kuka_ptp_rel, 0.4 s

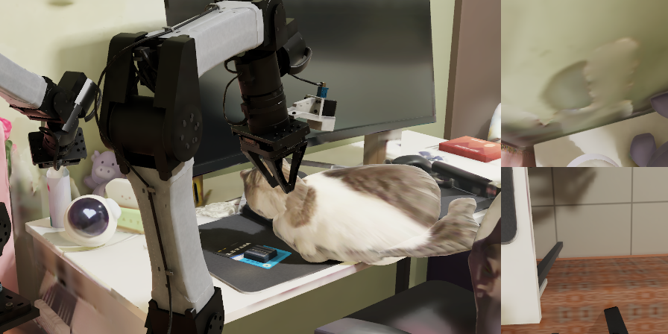R joints 12 78 85 -85 7 26, 248 -195 238, 23 -7 -97, -25 -97 1, 29. L joints 15 75 43 -18 -35 -35, 291 410 136, 35 69 -63, 89 -45 0, 32. Camera -550 -797 578, 73 61 -30, 64 -77 0

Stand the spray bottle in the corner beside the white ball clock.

R: GRIP(29.5)
L: PTP_REL {A1 0.16, A2 0.05, A3 0.08, A4 -0.12, A5 0.15, A6 0.09}
L: GRIP(21.3)
